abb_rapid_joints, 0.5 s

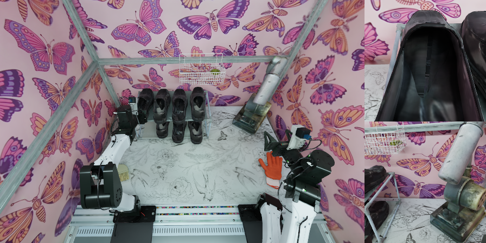R joints -30 25 41 -18 -35 0, 233 -326 351, 99 10 -4, 9 -99 -3, 92. L joints 3 83 59 4 5 2, 464 310 253, 93 -4 -36, -5 -100 0, 69. Camera -127 65 868, 64 0 -77, -1 -100 -1
T_ROB_R: MoveAbsJ [-29.9,25.0,40.7,-18.1,-35.1,0.1], vmax, fine, tool0;
T_ROB_R: g_MoveTo 92.2;
T_ROB_L: MoveAbsJ [2.7,83.4,58.7,3.6,5.1,1.8], vmax, fine, tool0;
T_ROB_L: g_MoveTo 69.0;

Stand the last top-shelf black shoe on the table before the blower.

T_ROB_R: g_MoveTo 92.4;
T_ROB_L: MoveAbsJ [-2.0,71.9,59.3,-2.0,-8.7,-1.5], vmax, fine, tool0;
T_ROB_L: g_MoveTo 27.7;
